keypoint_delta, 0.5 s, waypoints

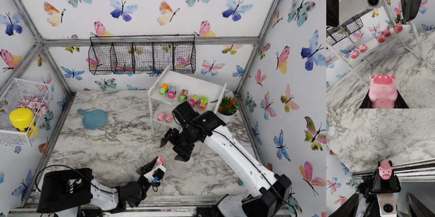R 23 647 314, -49 87 1, 76 43 -48, 69. L -22 741 312, 53 3 85, 73 50 -47, 23. Camera 893, 0 77 63, 100 0 0

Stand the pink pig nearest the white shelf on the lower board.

R500501498497499496505501491 L502489498503486498508494495
